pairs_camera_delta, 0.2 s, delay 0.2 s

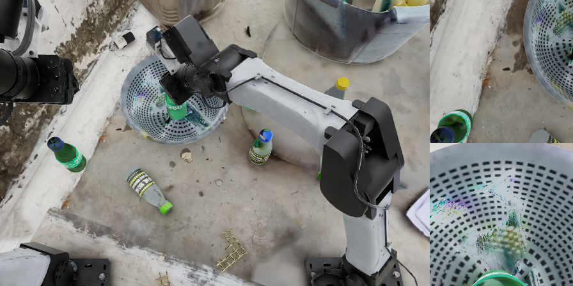R -95 -139 715, -46 -9 88, 70 -65 30, 28. L -262 -94 512, -1 -6 100, 100 2 1, 60. Camera 742, 1 -41 -91

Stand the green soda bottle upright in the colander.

R: position x=+0 y=+3 z=+5 rotation rx=+0.1 ry=-0.2 rz=+0.0 grip=-6 | L: position x=+0 y=+0 z=+0 rotation rx=+0.0 ry=-0.1 rz=+0.0
